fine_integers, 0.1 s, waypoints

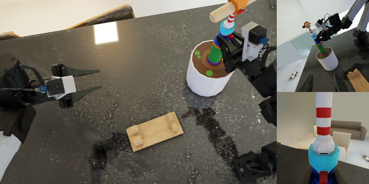R 340 -272 284, 96 29 4, 29 -96 1, 30. L 272 87 350, -1 -99 -10, -90 5 -44, 35. Camera 5 8 844, 39 -2 -92, -24 -97 -8
34019,-27200,28383,-20228,-3088,-21100,2986,27221,8708,34957,10073,-16298,14670,3526

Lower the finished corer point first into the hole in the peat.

34036,-27194,29872,-20204,-3086,-21125,0,27189,8719,34859,10147,-16362,14620,3550
